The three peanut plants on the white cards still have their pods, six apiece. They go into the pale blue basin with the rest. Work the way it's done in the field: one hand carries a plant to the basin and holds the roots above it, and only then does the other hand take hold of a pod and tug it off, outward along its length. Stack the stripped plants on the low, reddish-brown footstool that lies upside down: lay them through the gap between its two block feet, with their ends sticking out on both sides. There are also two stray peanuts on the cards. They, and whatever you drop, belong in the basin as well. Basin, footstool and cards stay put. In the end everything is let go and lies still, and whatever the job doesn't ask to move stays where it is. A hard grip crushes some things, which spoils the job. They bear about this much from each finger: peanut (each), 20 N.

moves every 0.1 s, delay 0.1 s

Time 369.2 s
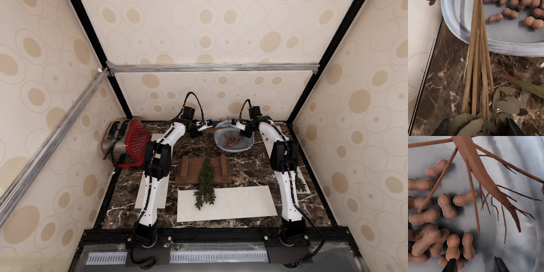C551 R558710434471585544537468587034 L494698424547576545524538411051

R505470492488541519500
R506473491486548522500 L501500495500502501490
R505476490485550523500 L503500491500503501490
R505481488483552524500 L506499480499505502490
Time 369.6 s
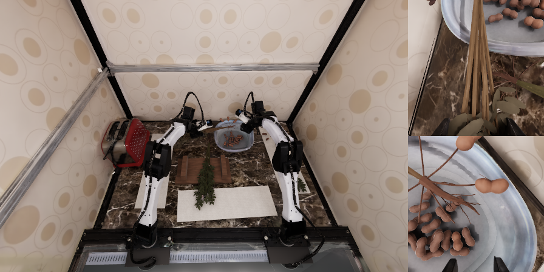C551 R559698433472583548571484569034 L494698424547576545524539411051

R505485486482552524500 L508497472499507503490
R505486484483553524500 L513489467501509502490
R505482484484553524500 L517483466502511502490
R505480481486554524500 L516485469502510502490
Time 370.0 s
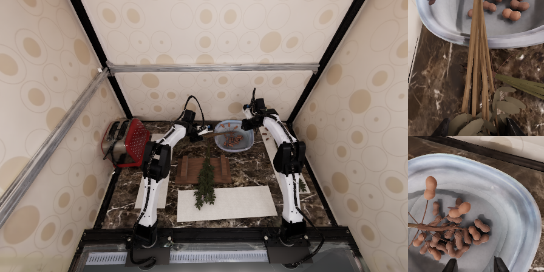C551 R560693429477585547595511528034 L495701416546579540517536408050

R505483478485554524500 L514488474502509501490
R505489475484554524500 L508493482501506501490
R505493475484554524500 L504495489501504500490
R504499477484550521500 L503494494
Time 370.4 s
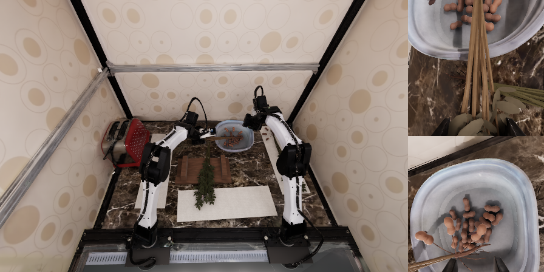C551 R560685423479585548591535477034 L498699409547580537509537408050

R504501480486546519500 L503494494
R501511490490533513500 L503493495
R500520496493522507500 L503492495
R498526503495513503500 L504492497
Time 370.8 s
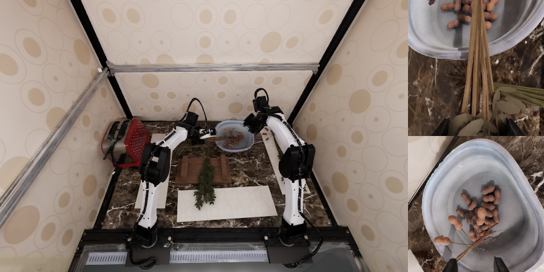C551 R560684417482588545567544441034 L498699408547580537508537408050

R496528509498508500500 L504493498
R498523510499505499500 L504497498
R500523508499503498500 L503501499
R502523506498502497500 L502502500
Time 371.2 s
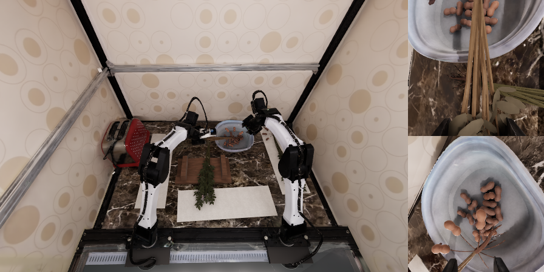C551 R558686418481587545561546436034 L498697408548579537508538408050

R503523505497502497500
R503521504497502497500
R503521504497502497500
R502520504497501497500
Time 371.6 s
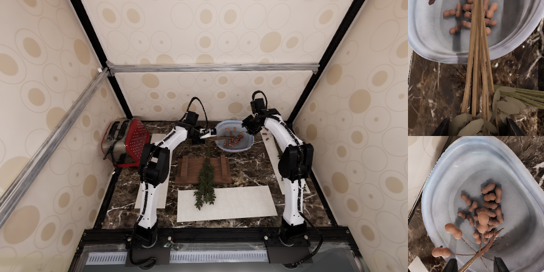C551 R558687418482587546561546435034 L499697408549579537508538408050

R501516502497501498500
R501508501
hold
R500495501 L499502500
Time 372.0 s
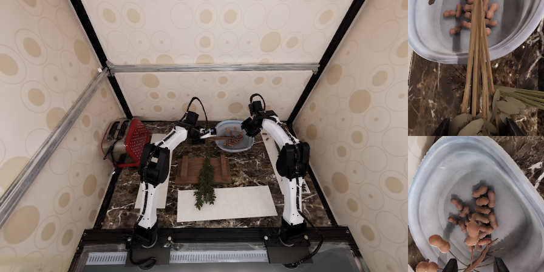C551 R559693419485589543561543433034 L499697408549579537508538408050

R500495501
R499495501
R499495500
R500497499
hold
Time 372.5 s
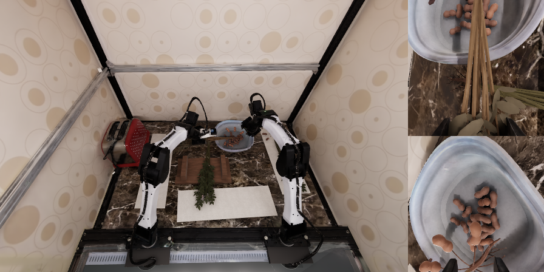C551 R559692419485589544561543434034 L499697408549579537508538408050

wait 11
R497505503500502499500
R495511506500504498500
R493521511500504497500
R492531516500503497500
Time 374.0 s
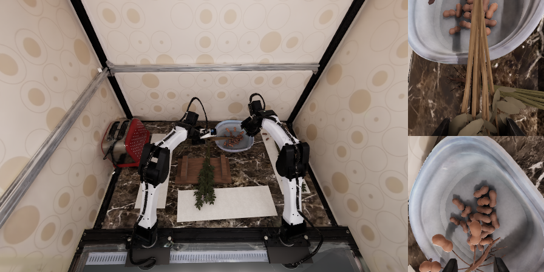C551 R558692419486589543560543433034 L499697408549579537508538408050

R495534518500502498500
R499532516
R500520513
R501511511
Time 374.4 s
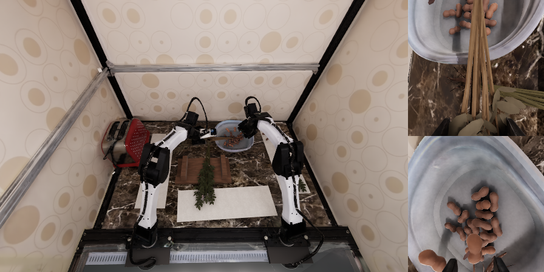C551 R556699421487590542560541431034 L499697408549579537508538408050

R501508510
R501508509
R501509508
R502510508
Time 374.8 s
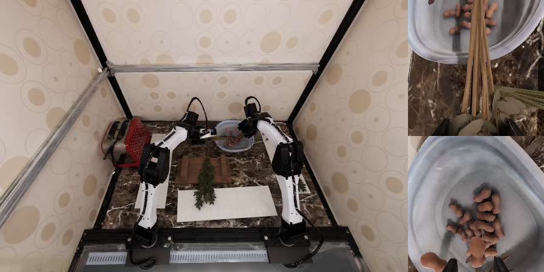C551 R556699422487589543560542432034 L499697408549579537508538408050

R501510506
R501508503
R501502502
R501498501
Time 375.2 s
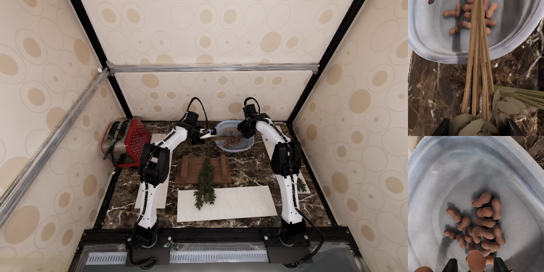C551 R556702424488589543560541431034 L499697408549579537508538408050

R501498500
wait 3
R501500500500500500495
R501501500500500500495
R502501500500500500494
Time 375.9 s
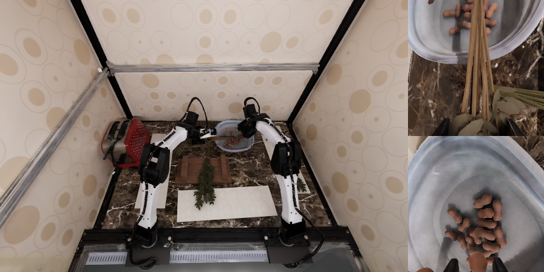C551 R556702424488589544560542431031 L499697408549579537508538408050

R502502500500500500494
R502503500500500500494
R501503499500500500494
R501503498499500500494
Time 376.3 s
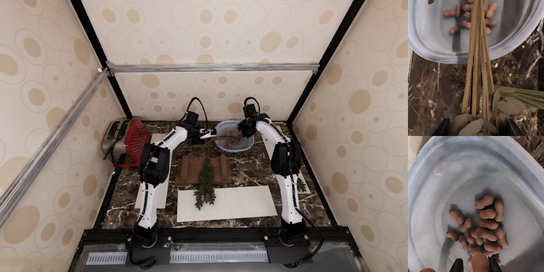C551 R556702425488589545560542432022 L499697408549579537508538408050

R501504498499500500494
R501503498499500500494
R500503498499500500494
R499502498499500500495
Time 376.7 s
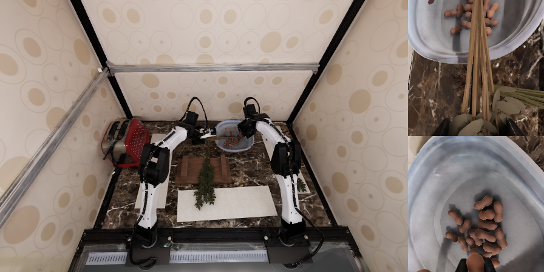C551 R556702424489589544560542431014 L499697408549579538508539408050

R499502499
R506501504
R512500508
R515499512
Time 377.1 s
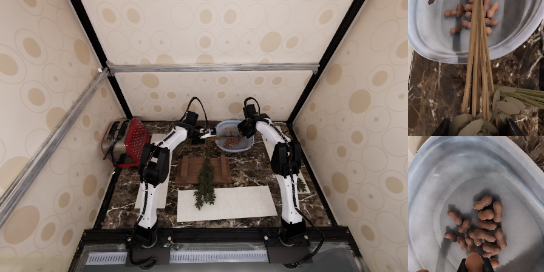C551 R556702424489589544560542431012 L499697408549579538508539408050

R520498516
R521498514 L500501498
R520499512 L500502497
R508509503499492498500
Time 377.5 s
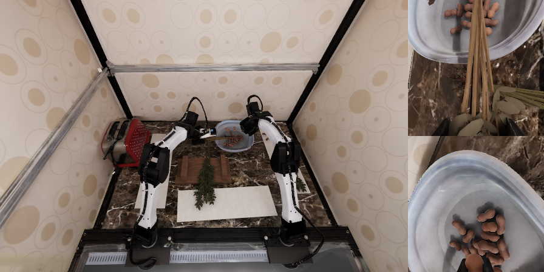C551 R561701429488588545558543431012 L499697408549579537508538408050

R497518499498484497500
R488531497498474496500
R486542497498467495500
R487540497498470495500
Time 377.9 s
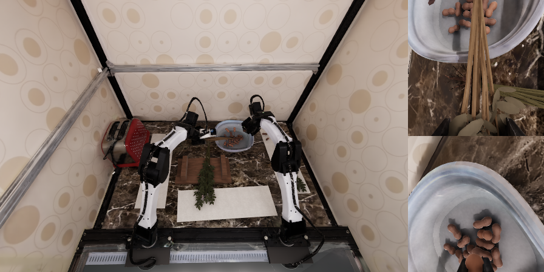C551 R562704430485589543567542439012 L498697408548579537508538408050

R489531497498475496500
R492516499500483498500
R494506500501489499500
R496501501501493500500
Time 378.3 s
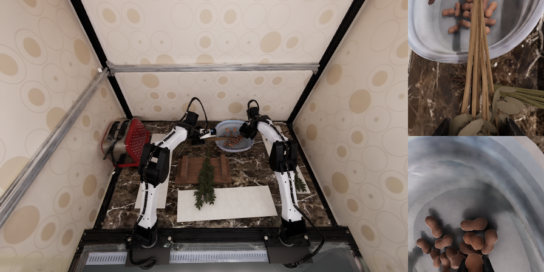C551 R560714428480591537580537453012 L499697408548579537508538408050

R497501501501496500500
R497501501500497501500
R497501500
R498502500
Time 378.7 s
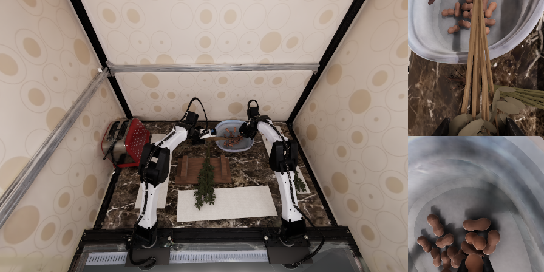C551 R559713429479590538582537456012 L499697408548579537508538408050

hold
hold
hold
hold
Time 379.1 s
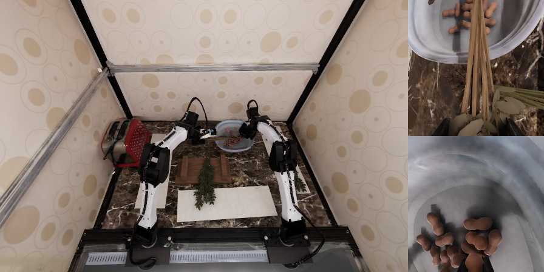C551 R559714428478590537582538457012 L499697408549579537508538408050

R501498501
R501498500
hold
R501501498
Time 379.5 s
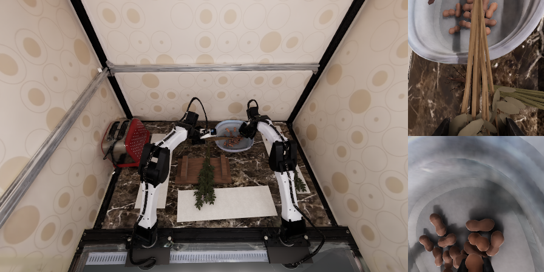C551 R559714429477590538582538458012 L499697408549579537508538408050

R501501498
hold
R500490499500500499522
R500480499500500500522
R500472500502498499513
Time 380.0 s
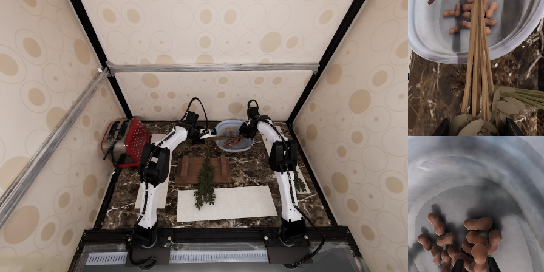C551 R559713429478590537582538457027 L499697408549579537508538408050

R500472499503496498500
R502468495506492496500
R503458493510488495500
R501438493517482493500
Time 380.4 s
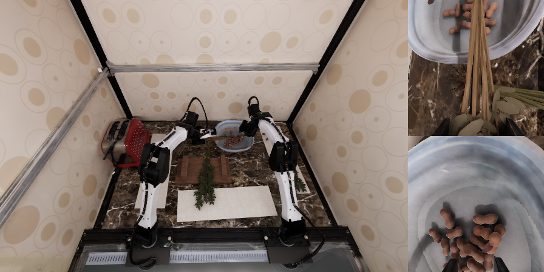C551 R559708428477590537585537461034 L499697408549579537508538408050

R498418495523478492500
R482423495528476493500
R466440491529475493500
R463473495522481494500
